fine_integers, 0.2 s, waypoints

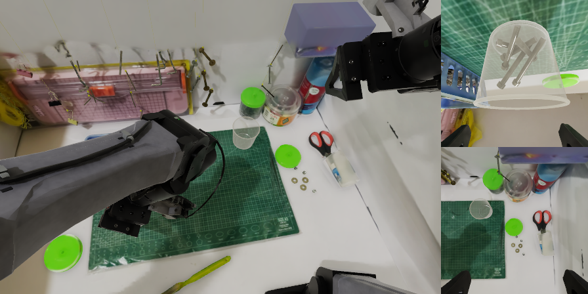R 280 -280 310, 48 -2 -88, 0 -100 2, 92. L 232 130 91, 16 63 -76, -97 26 1, 87. Camera 50 -14 558, 50 -14 -85, -16 -98 6
27960,-27956,30991,30262,37,7774,9200,23198,13008,9137,-15328,19991,5797,8740

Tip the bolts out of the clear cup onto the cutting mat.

27955,-27957,30999,30261,34,7776,9200,22771,12875,6937,-15474,20013,5661,8793
